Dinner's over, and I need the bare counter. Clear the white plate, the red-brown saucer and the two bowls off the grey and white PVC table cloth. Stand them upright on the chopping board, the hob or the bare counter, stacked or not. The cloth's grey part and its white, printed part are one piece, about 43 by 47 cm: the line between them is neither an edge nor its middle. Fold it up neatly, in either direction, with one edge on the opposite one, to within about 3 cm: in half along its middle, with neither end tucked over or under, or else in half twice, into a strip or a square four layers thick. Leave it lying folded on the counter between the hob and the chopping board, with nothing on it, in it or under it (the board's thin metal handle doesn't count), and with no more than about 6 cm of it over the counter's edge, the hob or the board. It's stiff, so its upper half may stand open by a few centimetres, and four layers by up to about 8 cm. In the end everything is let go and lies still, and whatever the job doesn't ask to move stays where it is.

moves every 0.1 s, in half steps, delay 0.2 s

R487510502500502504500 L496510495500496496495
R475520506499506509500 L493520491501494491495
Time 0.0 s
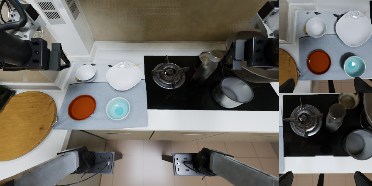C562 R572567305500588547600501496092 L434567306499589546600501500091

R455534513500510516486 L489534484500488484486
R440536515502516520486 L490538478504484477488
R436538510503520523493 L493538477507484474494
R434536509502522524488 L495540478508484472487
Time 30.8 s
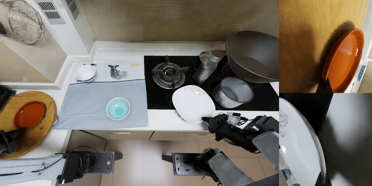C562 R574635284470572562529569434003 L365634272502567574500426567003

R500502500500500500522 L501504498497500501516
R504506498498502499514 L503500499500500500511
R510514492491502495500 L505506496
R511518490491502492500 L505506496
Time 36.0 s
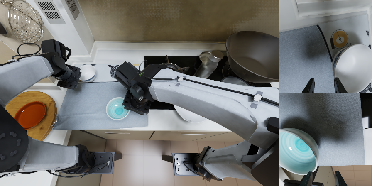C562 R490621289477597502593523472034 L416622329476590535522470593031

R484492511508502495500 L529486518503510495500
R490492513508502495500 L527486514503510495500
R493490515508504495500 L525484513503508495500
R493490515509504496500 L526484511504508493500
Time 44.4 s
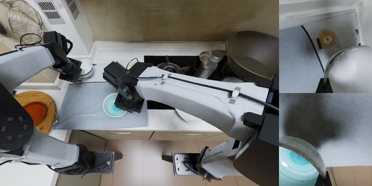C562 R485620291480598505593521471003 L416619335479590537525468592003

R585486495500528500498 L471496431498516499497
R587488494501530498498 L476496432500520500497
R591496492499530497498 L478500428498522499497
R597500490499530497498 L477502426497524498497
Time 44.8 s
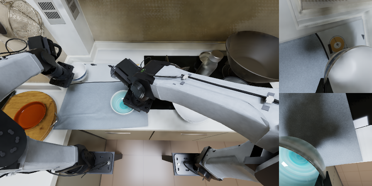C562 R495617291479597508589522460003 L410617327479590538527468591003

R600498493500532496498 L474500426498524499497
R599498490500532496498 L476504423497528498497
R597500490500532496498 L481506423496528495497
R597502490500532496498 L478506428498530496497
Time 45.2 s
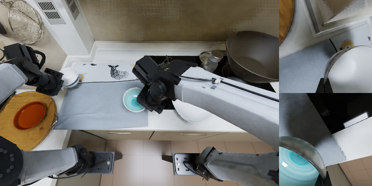C562 R509616292481598510580522445003 L401616315480590539533468589003

R598502489500532496498 L478506431498530496497
R595504489500530496498 L480506437498530496497
R595504489500528496498 L478504440499532497497
R596506488499528495498 L472500446502534497497
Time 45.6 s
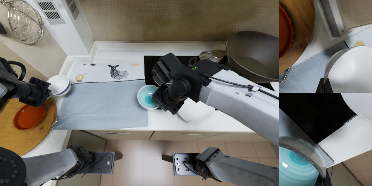C562 R523613292482597514569523431003 L393615304483591539539470587003

R591508485499526495498 L469496451504532498497
R589508484499524495498 L460490462505534499497
R591508485498524496498 L450490470505534499497
R586508484498522496498 L448492474505532499497
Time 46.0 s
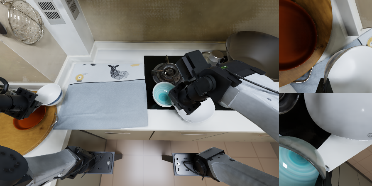C562 R540612293486597518552523418003 L385615292489592538547471583003

R585508483497522498498 L445494474507532500497
R584508481497522498498 L442492477507532500497
R580508480497520498498 L442492477507530500497
R570512481498516499498 L441494478507530500497
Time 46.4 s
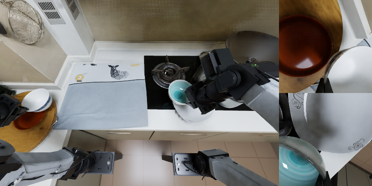C562 R554611293491598520538522410003 L375613286493592539553471579003

R563516484497516501498 L437494476507528500497
R556518485497514501498 L440496480509526501497
R537540485499508502498 L443508482509524501497
R522560487498502503498 L451518485507524500497
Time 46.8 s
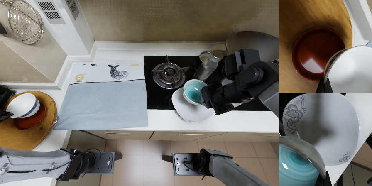C562 R567610292495598521525521406003 L363612280496592539560471574003

R505558484495498504498 L472518492508520498497
R497558482493496503498 L490528501508514498497
R494558487495496504498 L500532507509510496497
R493562484493496503498 L504536509508508495497
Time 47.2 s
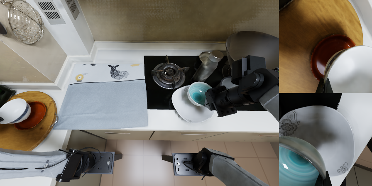C562 R570616292496597522522522405003 L356615276498592539566472570003

R492556481493496503498 L513544506506506490497
R494548483495496504498 L517544503506504490497
R493542484495496504498 L521544503506504490497
R493540484495496504498 L521540503506504490497
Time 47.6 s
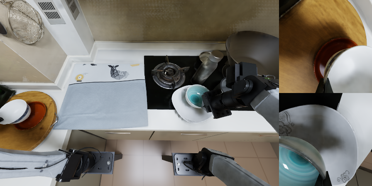C562 R570622292496597522523522405003 L354617277496592540568473568003

R491540483493496503498 L521540503506504487497
R492540481493496503498 L521538503506504487497
R494538483493498503498 L521538503506504487497
R492536481495498504498 L521536503506504490497
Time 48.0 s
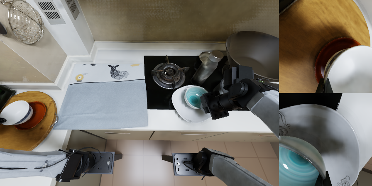C562 R570625292496598522523522405003 L354620277496592540568473568003

R493530484496498502498 L521530503506504490497
R492526481495498504498 L523528504506502490497
R493522484495498504498 L523524504506502490497
R493522484495498504498 L523524504507502488497
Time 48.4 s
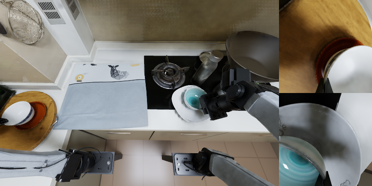C562 R570627292496598522523522405003 L353622277496592540568473568003

R493522484496498502498 L521520503507502488497
R493520484 L521520503506502490497
R495514485 L519518504503502490497
R497506493 L512512503504502493497
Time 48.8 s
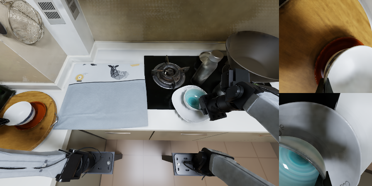C562 R570629291495598520523521405003 L355623277499591541567470568003

L506508501
L504508500
L505506499
L504506498
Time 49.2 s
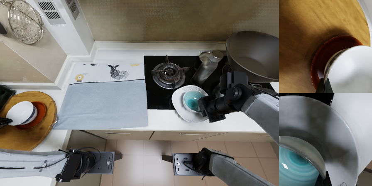C562 R569630290494598520523520405003 L356624278500590544567468566003

L504506498
L504506498
L504506498
L502506497
L502506497
L502506497
L502506497
L502506497
R500502500 L502506497
R500504500 L502506497
R500504500500500500523 L502506497496500500522
R500504500497500501523 L502504497496500500522
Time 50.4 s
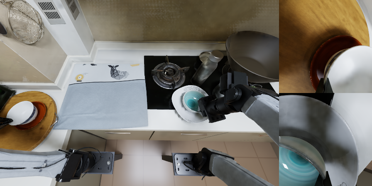C562 R569630290494598520524521405003 L356624278500590544567467566003

R499504497497500501515 L498500496497500501515
R500504496 L490484501
R500504496 L490480505503500507500
R500504496 L490480505503500507500
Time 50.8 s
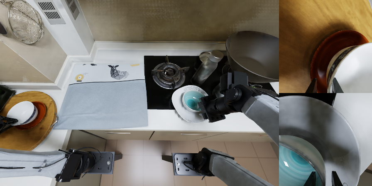C562 R569630291494598521523522405025 L357627277503591541566467567024

R500498496 L491474504503500507500
R501490494 L490468501503500507500
R502464489497500501510 L488448493503500507510
R504438493501500498510 L485428486504502509510
R509406505508498498506 L487410483506504513506
R512388512512498496500 L494400483506506517500
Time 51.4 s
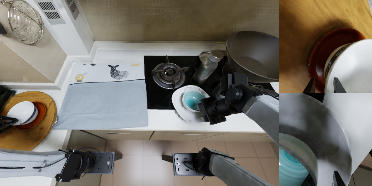C562 R569628286493599515523516404035 L358624275506591540565466567034

R510390515512498496500 L520410502505514522500
R508396519512498496500 L542424523504522524500
R506422517511500497500 L544448524503518518500
R507442516508500498500 L563474535502524513505
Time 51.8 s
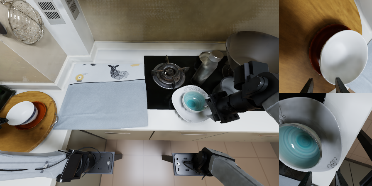C562 R569612286493598516524517404036 L360612273501591541570470564035

R504456512505500499500 L571492541500526512505
R503458511505500499500 L570492542499526513500
R504468512505500499500 L567490547500528516500
R503478511 L567494547499530518500
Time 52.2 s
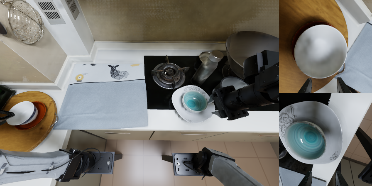C562 R570606286494598518523519405036 L372610280503591541580473554039

R503484511 L559498542500528516500
R501484510 L558504544500528516505
R501484510 L556510550499530518505
R501484510 L550510542499526513500
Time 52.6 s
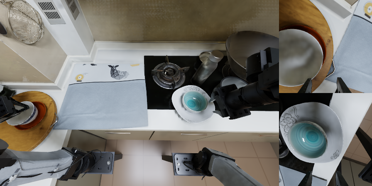C562 R570605286494598518523519405036 L381610287502592540589480541042

R502488508 L544516543498528515500
R500494504 L541522548499530518500
L536518541498526515500
L532526540499526513500
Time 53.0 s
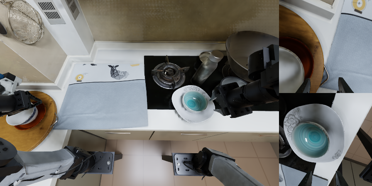C562 R570603287494598520524520405036 L390614297502592538597488523044

L527534549500528516500
L526532542499524513500
L522548541495520509500
L514560546494516506500
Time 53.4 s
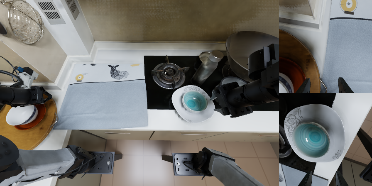C562 R570603288494598520524521405036 L393617305499592540600497509044

L516566547493514503500
L515564537495508501500
L509554531
L506546525
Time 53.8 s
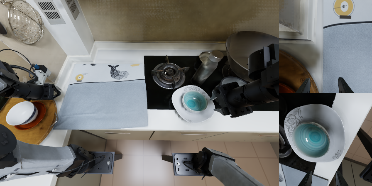C562 R570603288494598520524521405036 L394625313499592539600501501044

L506542520
L506536517
L507530516497500498500
L505526515
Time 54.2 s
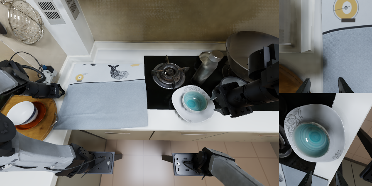C562 R570603288494598520524521405036 L394630316499592538600501501044

L504522516
L500518519
L500516519
L499514518
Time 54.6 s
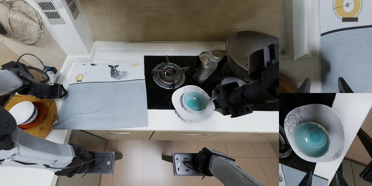C562 R570603288494598520524521405036 L394634318500593537600500500044

L500508516
L499504513
L499500513
L499500513
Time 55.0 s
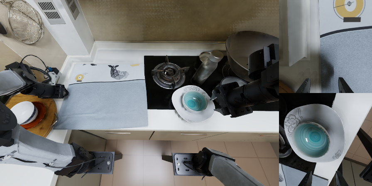C562 R570603288494598520523521405036 L394635318500593536600500500044

L499500513
L499500513
L498500511
L498496508
L496494507
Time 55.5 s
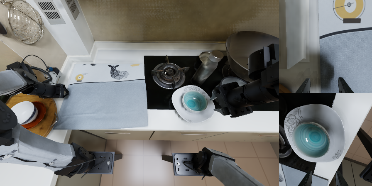C562 R570603288494598520523521405036 L395636319500593536600500501044

L497496505
L498496503
hold
hold
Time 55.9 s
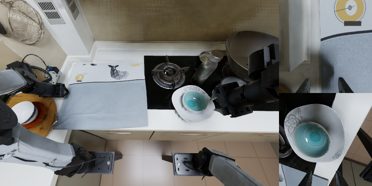C562 R570603288494598520523521405036 L394635320499593537600500501044

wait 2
L502510501
L503518502
L506526501501500498500
L509532496
L512534488496500495500
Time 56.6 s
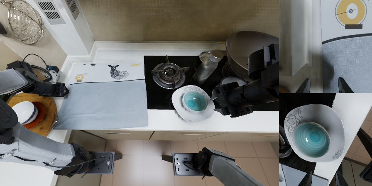C562 R570603288494598520523521405036 L393636322498592539600502501044

L516536481494500494500
L517532480494500494500
L517526480494500494500
L517524480494500494489
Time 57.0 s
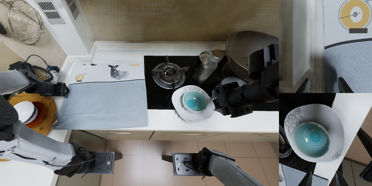C562 R570603288494598520523521405036 L393638323497592540600503501044

L517524480494500494489
L517526480494500494489
L517526480494500494494
L514520485494500494492
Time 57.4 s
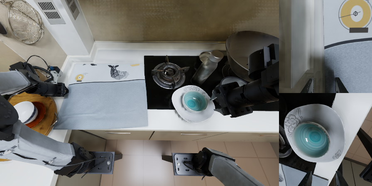C562 R570603288494598520523521405036 L393639322498592540600502501031

L511514490496500495494
L510512492498500496492
L510512492498500496494
L508514491498500496492
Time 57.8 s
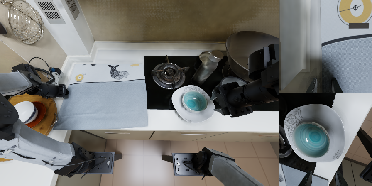C562 R570603288494598520523521405036 L394640322498592539600501501020

L508514491498500496495
L503512490497500498493
L503514490497500498495
L505514491497500498488
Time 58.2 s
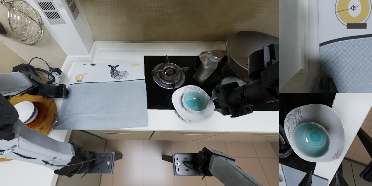C562 R570603288494598520523521405036 L394640322499592539600501501012

L508514491497500498490
L508514491497500498492
L508514491495500497492
L508514491495500497492
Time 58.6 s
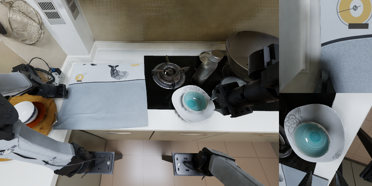C562 R570603288494598520523521405036 L394640322499592539600501501008

L508502491
L508492491
L508478491
L506462494
L507444497
L506426506
L497428517510502506492
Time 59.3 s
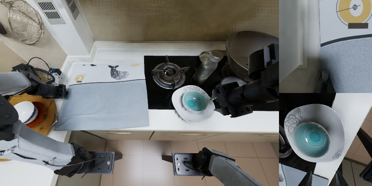C562 R570603288494598520523521405036 L396640319502594534600497502008

L488434528514502511492
L486446527515502509492
L486450524514502508492
L486450524514502508492
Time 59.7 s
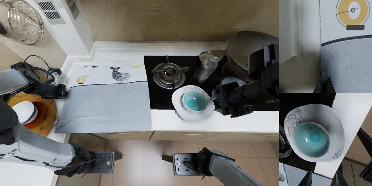C562 R570603288494598520523521405036 L398637318503595532600496502008

L486450524514502508492
L487456522512502507492
L491470515509502505492
L496486507
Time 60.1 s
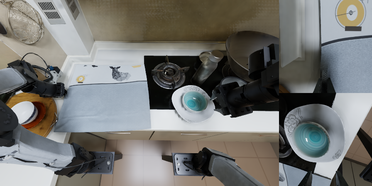C562 R570603288494598520523521405036 L396632320501593536600498501008

hold
hold
hold
hold
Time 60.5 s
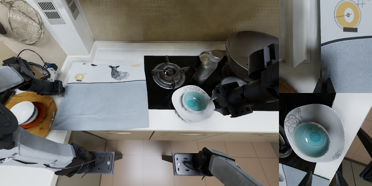C562 R570603288494598520523521405036 L396631321500593538600499501008

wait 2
L504488500500500504492
L510474499499500506492
L524442498501500514492
L536418498499498521492
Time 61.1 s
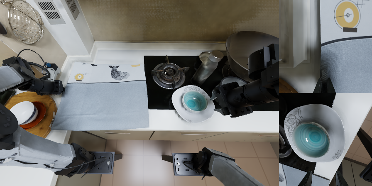C562 R570603288494598520523521405036 L396629321500592538600500500008

L549404499499498529492
L550402498498496534492
L552410494496492537492
L554414493497488540492
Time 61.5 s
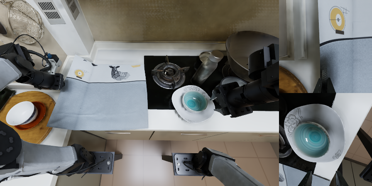C562 R570603288494598520523521405036 L407613322491591540599511496008

L560422494499486541492
L562428493500484542492
L555444494500482539492
L548454494501480538492
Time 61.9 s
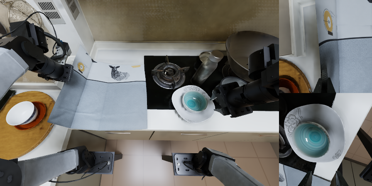C562 R570603288494598520523521405036 L423598322477588541596528492008

L538464495502480536492
L539472498504482535492
L544478501504482535492
L545486503503482534492
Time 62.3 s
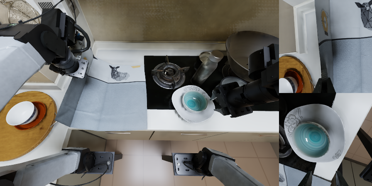C562 R570603288494598520523521405036 L437590320463583542590544493008

L550492507503482534492
L553496509504484535492
L553498509506484532492
L557506511509486528492
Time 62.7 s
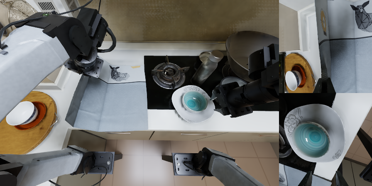C562 R570603288494598520523521405036 L450588319452578540583555493008

L561510511510486527492
L563512512509488524492
L566520514510488518492
L568526515511490513492
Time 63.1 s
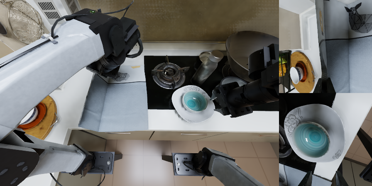C562 R570603288494598520523521405036 L461588319445574539578562494008

L569532513510490511492
L569540513510492511492
L569546513511492509492
L567548512508492510492
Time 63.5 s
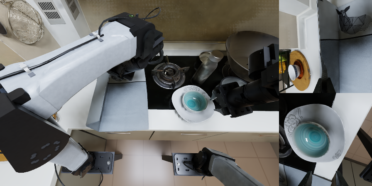C562 R570603288494598520523521405036 L474592319443572539577564496008

L564556510507494509492
L564564510507494509492
L558566509507494509492
L554574507505496508492
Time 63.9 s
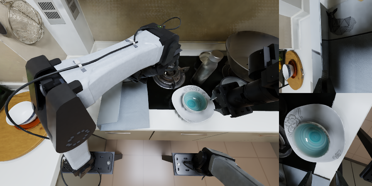C562 R570603288494598520523521405036 L486598320442571539577564497008

L550578507504496509492
L548578506504496509492
L545588506502496508492
L541594506503496507492
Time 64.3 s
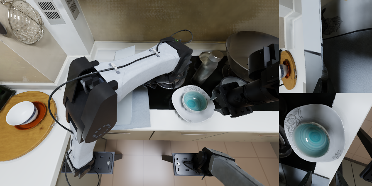C562 R570603288494598520523521405036 L495607320441570539576565498008

L536594506503496507492
L526588504502496508492
L519580504504498509492
L512570503505498508492
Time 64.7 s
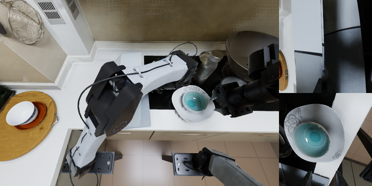C562 R570603288494598520523521405036 L503620320441571539576565498008

L508562502505498508492
L502556501501498510492
L497554501500498512492
L496552502501498510492
